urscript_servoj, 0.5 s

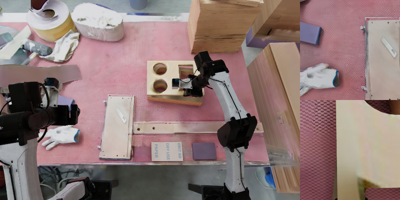R joints 15 140 138 -83 -21 -76, 458 -123 98, -2 36 -93, 100 4 -1, 24. L joints 12 77 97 -84 6 10, 274 352 293, 45 -1 -89, 1 -100 2, 95. Camera 77 40 917, 38 1 -93, 4 -100 1
servoj([0.2652, 2.4506, 2.4036, -1.4424, -0.3602, -1.3342]) # right
rq_move(191) # right
servoj([0.2145, 1.3383, 1.6863, -1.4637, 0.1109, 0.1792]) # left
rq_move(0) # left

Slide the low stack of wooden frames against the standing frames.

servoj([0.3470, 2.1083, 2.1569, -1.2019, -0.2925, -0.5423]) # right
rq_move(255) # right
